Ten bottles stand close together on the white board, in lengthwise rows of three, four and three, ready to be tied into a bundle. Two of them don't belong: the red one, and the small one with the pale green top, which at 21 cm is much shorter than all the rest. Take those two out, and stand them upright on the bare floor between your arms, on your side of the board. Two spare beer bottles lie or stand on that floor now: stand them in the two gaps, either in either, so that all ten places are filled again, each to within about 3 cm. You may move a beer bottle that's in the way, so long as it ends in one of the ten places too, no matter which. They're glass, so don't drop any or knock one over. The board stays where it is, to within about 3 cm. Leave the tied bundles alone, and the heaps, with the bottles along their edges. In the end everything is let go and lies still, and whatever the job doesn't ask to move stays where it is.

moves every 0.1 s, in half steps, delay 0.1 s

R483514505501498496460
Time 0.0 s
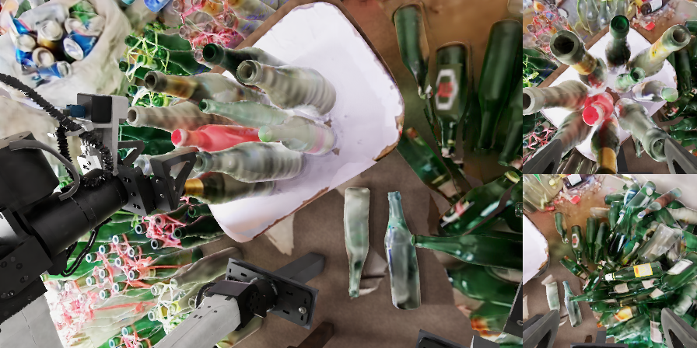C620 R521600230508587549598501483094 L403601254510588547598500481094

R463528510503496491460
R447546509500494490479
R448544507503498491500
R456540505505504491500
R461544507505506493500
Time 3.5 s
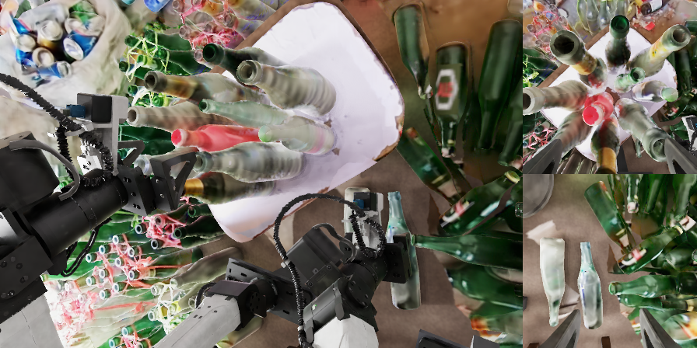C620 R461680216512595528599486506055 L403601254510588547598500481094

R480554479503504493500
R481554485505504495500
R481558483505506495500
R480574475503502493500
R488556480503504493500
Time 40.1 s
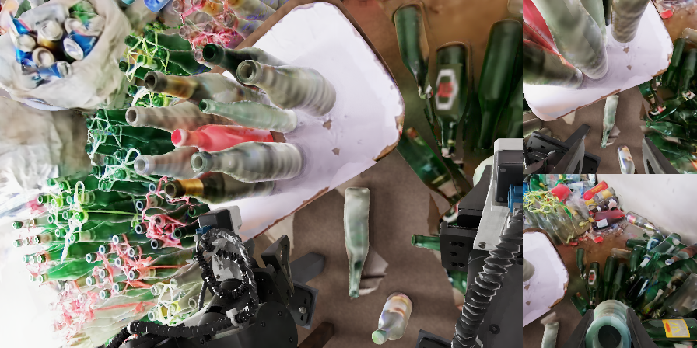C620 R503612248502564576600500497030 L430621223490586550598501517053

L441408583517496503500
L448422576515500506500
L471448547511506504500
L494462527510510498500
L510472512509512494500
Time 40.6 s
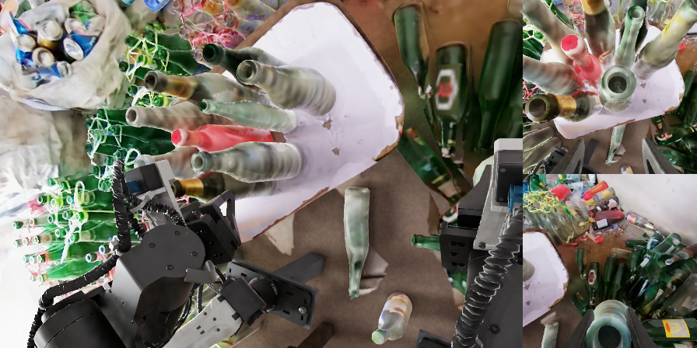C620 R503612248502564576600500497030 L417609237481582553596505527053

L513474508509508490500
L513474508511506490500
L513474508510504488500
L511476506509504490500
L507484503507502491500
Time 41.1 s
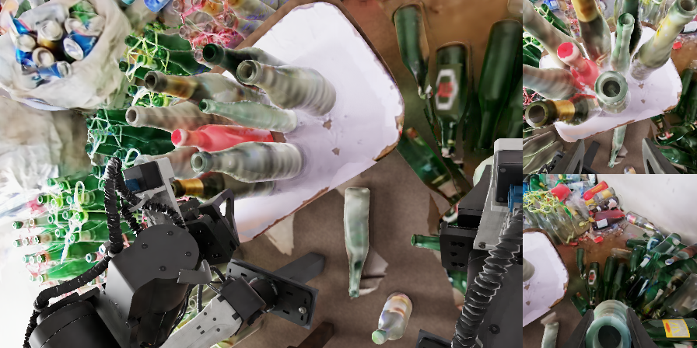C620 R503612248502564576600500497030 L418607238483582555597504523053

L502490502505502495500
L500494498
hold
hold
hold
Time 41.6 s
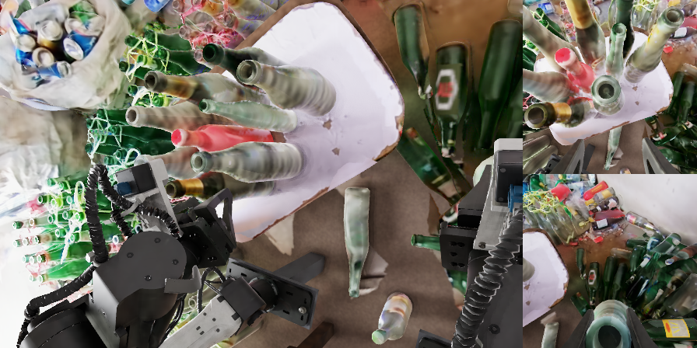C620 R503612248502564576600500497030 L419605238486580558598501522053

hold
L493502530504496497500
L487500559509492494500
L489500569511490494500
L496520563506498497500
L501540555
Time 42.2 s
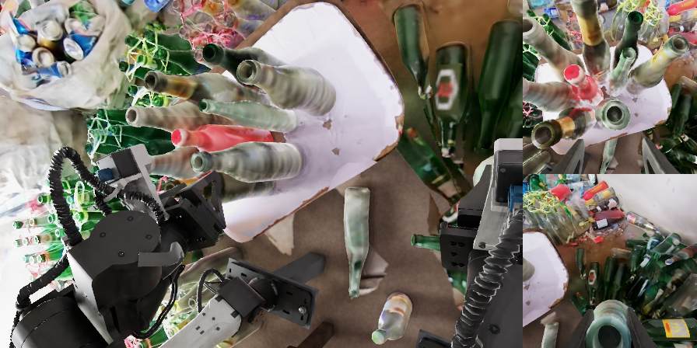C620 R503612248503564576600500497030 L416604245485578561596496528053

L501542540
L500542526493504505500
L503540516493506505500
L498542511491504508500
L497536507491502506490
